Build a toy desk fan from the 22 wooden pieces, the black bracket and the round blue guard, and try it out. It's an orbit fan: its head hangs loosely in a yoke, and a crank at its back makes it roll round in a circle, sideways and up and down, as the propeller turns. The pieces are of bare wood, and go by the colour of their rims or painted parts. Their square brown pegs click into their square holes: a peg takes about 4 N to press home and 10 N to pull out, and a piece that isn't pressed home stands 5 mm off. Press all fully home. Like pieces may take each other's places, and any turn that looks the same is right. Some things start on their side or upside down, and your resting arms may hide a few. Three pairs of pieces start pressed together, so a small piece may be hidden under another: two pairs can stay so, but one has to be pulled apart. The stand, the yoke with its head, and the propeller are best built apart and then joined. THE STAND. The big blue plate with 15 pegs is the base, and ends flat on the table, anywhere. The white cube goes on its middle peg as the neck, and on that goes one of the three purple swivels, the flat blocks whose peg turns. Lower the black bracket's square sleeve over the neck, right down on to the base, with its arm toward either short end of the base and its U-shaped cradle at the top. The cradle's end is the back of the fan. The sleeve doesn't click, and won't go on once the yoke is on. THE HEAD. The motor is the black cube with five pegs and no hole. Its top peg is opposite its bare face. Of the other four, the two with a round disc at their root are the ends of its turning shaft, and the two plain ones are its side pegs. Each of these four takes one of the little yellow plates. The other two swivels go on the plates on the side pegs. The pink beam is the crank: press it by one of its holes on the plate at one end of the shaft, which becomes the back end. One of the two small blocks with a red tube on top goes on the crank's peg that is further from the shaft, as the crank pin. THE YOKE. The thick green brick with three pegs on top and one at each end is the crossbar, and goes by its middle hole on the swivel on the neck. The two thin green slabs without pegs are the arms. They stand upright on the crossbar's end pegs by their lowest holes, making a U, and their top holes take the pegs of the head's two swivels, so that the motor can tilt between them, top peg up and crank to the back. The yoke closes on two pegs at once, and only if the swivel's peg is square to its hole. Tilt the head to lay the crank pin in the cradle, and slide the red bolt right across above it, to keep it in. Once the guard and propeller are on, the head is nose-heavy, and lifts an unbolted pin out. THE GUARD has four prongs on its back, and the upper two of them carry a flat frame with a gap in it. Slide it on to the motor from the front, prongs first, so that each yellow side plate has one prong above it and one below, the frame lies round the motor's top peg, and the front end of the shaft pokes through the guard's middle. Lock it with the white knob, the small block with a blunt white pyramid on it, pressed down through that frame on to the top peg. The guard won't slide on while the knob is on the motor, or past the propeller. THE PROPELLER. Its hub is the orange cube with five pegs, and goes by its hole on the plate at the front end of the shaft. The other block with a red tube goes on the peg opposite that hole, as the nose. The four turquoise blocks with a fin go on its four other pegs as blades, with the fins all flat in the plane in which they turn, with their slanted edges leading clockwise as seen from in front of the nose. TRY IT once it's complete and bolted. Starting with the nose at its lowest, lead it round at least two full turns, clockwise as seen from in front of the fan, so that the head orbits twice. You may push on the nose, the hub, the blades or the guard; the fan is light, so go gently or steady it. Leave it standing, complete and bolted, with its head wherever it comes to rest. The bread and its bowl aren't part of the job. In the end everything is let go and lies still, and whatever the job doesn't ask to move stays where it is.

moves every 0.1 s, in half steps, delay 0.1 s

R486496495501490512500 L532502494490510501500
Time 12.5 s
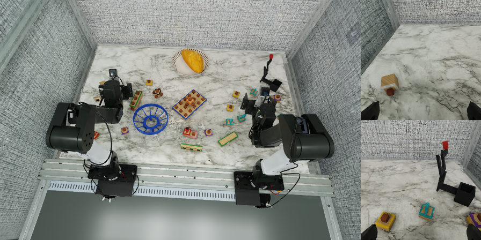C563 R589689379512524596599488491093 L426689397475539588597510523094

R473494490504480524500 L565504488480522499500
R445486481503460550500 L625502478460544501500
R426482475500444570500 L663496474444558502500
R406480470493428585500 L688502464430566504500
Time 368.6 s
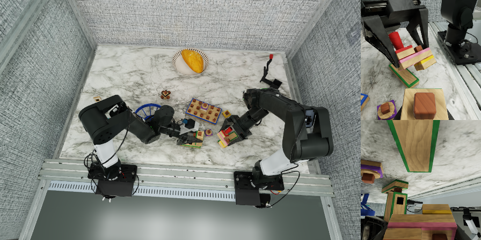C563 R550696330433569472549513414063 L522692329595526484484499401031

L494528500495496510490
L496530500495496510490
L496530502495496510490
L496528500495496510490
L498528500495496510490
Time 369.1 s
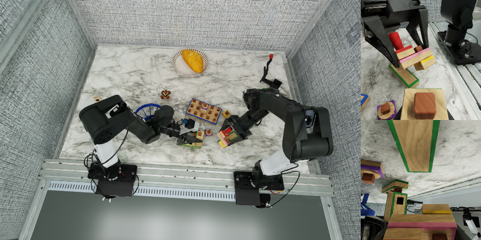C563 R550696330433569472549513414063 L522692329595525484484499401031

L498528500495496512490
L498528500495496512490
L498528498495496512490
L498528498495496512490
L496528498495496512490
L496528498495496512490
L496528498495496512490
L494528498495496512490
L494528498495496512490
L494528498495496512490
L494530500495496512490
L494530500495496512490
L494530500495496512490
L496530500495496512490
L496530500495496512490
L496530500495496512490
L498532500495496512490
L498532498495496512490
L498532498495496512490
L496532498495496512490
L496530498495496512490
L494530498495496512490
L494530496495496512490
L494532498495496512490
L494532498495496512490
L494532498495496512490
L494532500495496512490
L494532500495496512490
L494532500495496512490
L496532500495496512490
L496532500495496512490
L496532500495496512490
L498532500495496512490
L498532498495496512490
L496532498495496512490
L496532498495496512490
L496532496495496512490
L494532496495496512490
L494532498495496512490
L492532499495496512490
L492532499495496512490
L492532501495496512490
L494532500495496512490
L494534500495496512490
L494534500495496512490
L496534500495496512490
L496532500495496512490
L496532500495496512490
L496532498495496512490
L496532498495496512490
L496532498495496512490
L496532496495496512490
L494532496495496512490
L494532496495496512490
L492532499495496512490
L492532499495496512490
L492532499495496512490
L492532501495496512490
L492534501495496512490
L494534500495496512490
L494534500495496512490
L494534500493496512490
L496534500493496512490
L496532500493496512490
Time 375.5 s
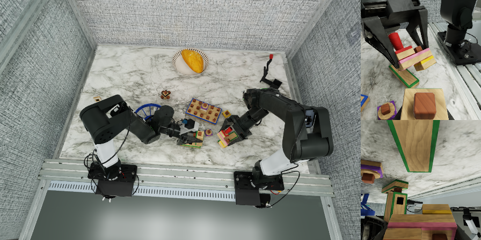C563 R550696330433569472549513414063 L522692329595525484483499401031

L496532498493496512490
L496532498493496512490
L494532496493496512490
L494532496493496512490
L494532496493496512490
L492532497493496512490
L492532497493496512490
L492532499493496512490
L492534499493496512490
L492534499493496512490
L492534501493496512490
L492534501493496514490
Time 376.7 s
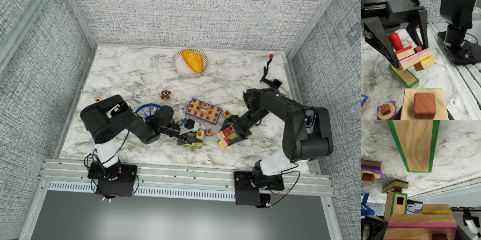C563 R550696330433569472549513414063 L522692329596524484483500401031

L494534500493496514490
L494534500493496514490
L496534500493496514490
L496534498493496514490
L496534498493496514490
L496534498493496514490
L494534498493496514490
L494536496493496514490
L494536496493496514490
L492536499493496514490
L492536499493496514490
L492536499493496514490
L492536501493496514490
L492536501493496514490
L492538501493496514490
L494538500493496514490
L494538500493496514490
L494536500493496514490
L500500500500500500490
hold
L500500500
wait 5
L500490498498500504490
L500478496496498506490
L500478496495498508490
L504476496495498508490
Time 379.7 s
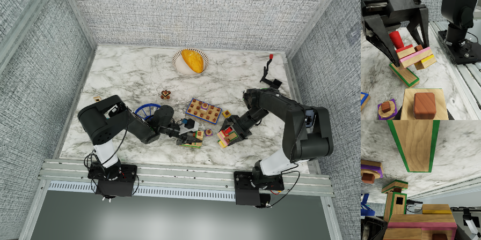C563 R550696330433569472549513414063 L522692329595527485485498401031

L508480495
L510484493
L510482493
L509480491502504496490
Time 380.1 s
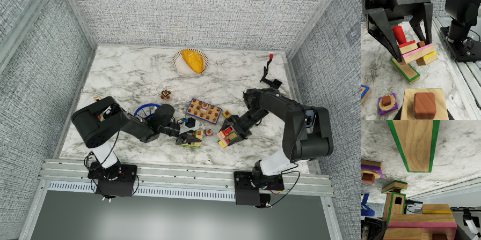C563 R550696330433569472549513414063 L521692330594531486487495401031

L511480491502504496490
L511480491502504496490
L510480493502504496490
L510480493502504496490
L510480495502504496490
L508484495502504494490
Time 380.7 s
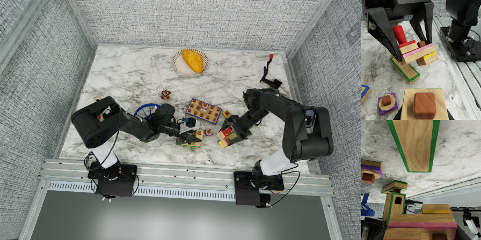C563 R550696330433569472549513414063 L521692330594532486487494401031

L506484496504502494490
L506484496504502494490
L506484498504502494490
L504484498504502494490
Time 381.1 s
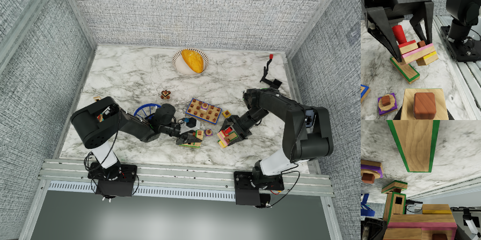C563 R550696330433569472549513414063 L522692329594532486487494401031

L504484502504502494490
L504484502504502494490
L504484502504502494490
L504486502504502494490
L504486502504502494490
L504486502504502494490
L504488502502502494490
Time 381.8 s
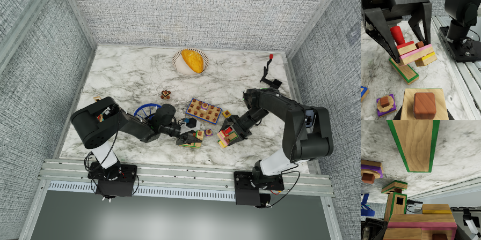C563 R550696330433569472549513414063 L522692329594532485486495401031

L502490502
L502492502
hold
hold
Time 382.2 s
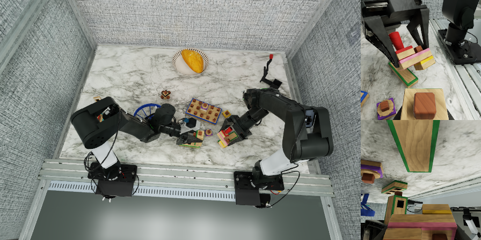C563 R550696330433569472549513414063 L522690329594530484485496401031

hold
L496500504
L490500507500498500490
L488502507
L486506507
L484512505
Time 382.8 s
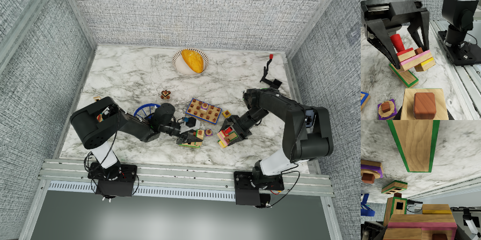C563 R550696330433569472549513414063 L522689329595529485485496401031

L486516503
L486520501
L488522499
L488522497498498506490
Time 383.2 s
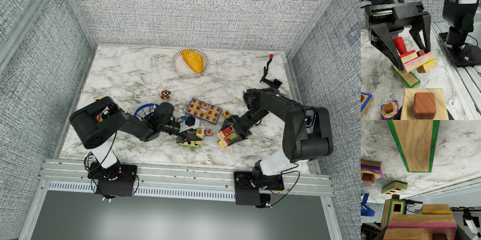C563 R550696330433569472549513414063 L522689330595527485485497401031

L486524497496498506490
L486524499496498506490
L486524497496498506490
L490520499498498506490
